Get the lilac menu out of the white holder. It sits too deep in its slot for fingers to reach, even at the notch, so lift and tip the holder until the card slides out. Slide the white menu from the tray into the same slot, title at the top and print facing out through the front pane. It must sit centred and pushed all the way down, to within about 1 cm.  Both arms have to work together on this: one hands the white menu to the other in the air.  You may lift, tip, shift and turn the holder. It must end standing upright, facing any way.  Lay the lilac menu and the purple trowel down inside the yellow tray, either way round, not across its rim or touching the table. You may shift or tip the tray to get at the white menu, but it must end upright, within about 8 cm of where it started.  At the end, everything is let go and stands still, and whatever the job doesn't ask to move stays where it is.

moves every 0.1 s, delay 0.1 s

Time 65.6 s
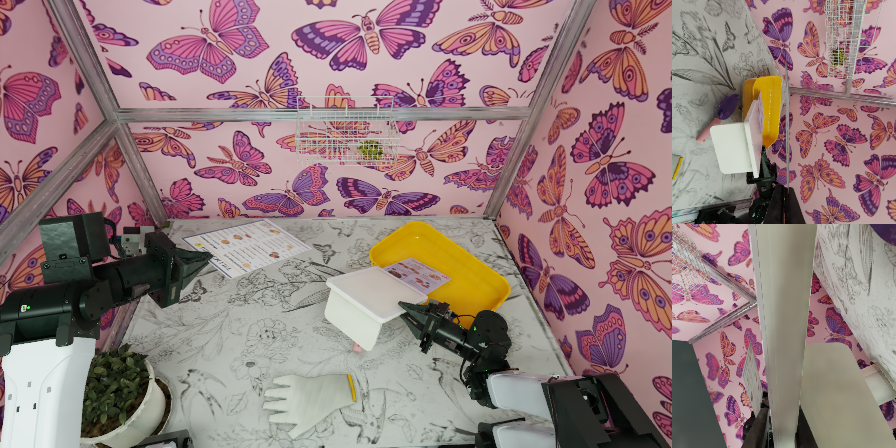C545 R540669351417505556475585454012 L454616344560546566529411535000

R499493501504500499490
R499495501503500499490
R499497502
R499498502
R499497501
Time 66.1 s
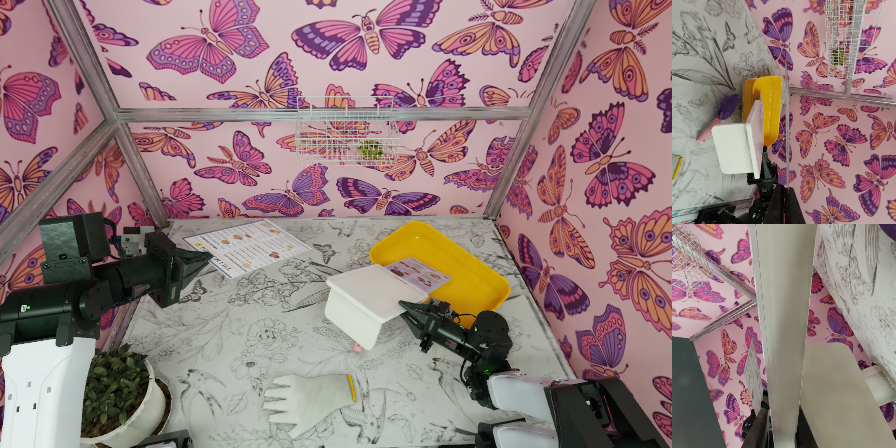C545 R540668351417504556475586456012 L454616344560546566529411535000

R499497502
R499497502
R499497502
R499497502
R499497502
R499497502
R499497502
R499497502
R499497502
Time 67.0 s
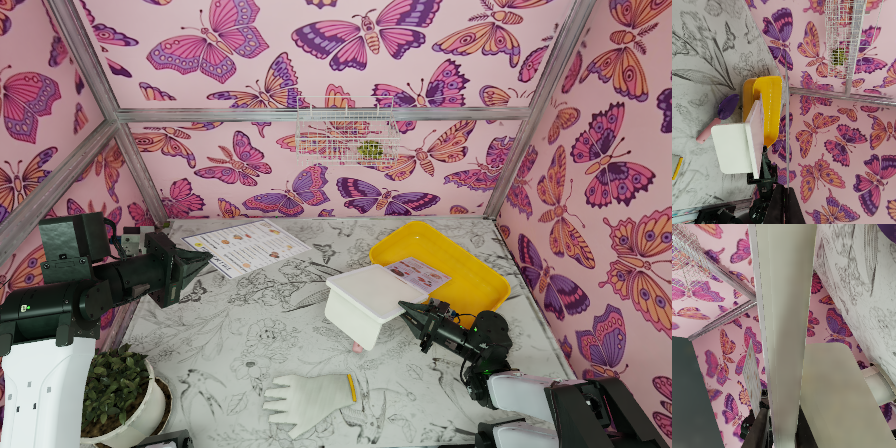C545 R540668351417505556475587456012 L454616344560546566529411535000

R499497502
R505497506
R511498510
R518498515
R523497518
R523495517504498501490
R521493515505496501490
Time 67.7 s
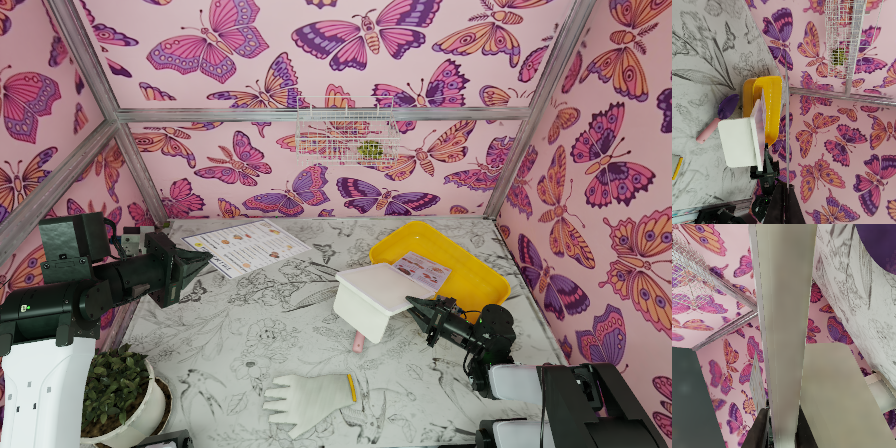C545 R546670357419507559474585454012 L454616344560546566529411535000

R515496510505495501490
R510497506505495500490
R505501504504495500490
R503503503503495500490
R502503505503497500490
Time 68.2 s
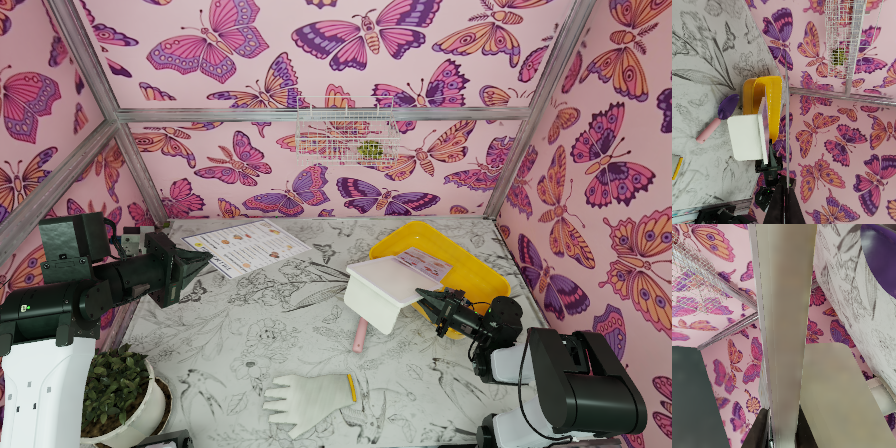C545 R552671362418505557474586456012 L454616344560546566529411535000

R500502505503498500490
R499501505503498500490
R498501506
R498502506
R497502506
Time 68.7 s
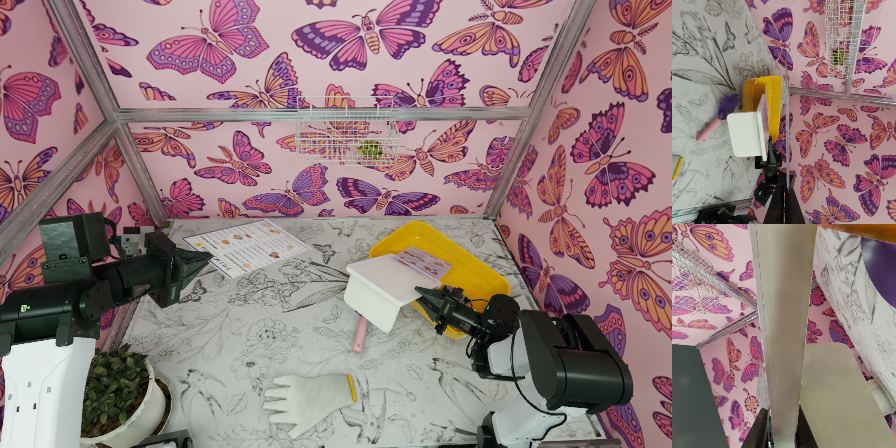C545 R552672364418504557475587457012 L454616344560546566529411535000

R496503506
R495503506
R497503504
R499502503
R500501502
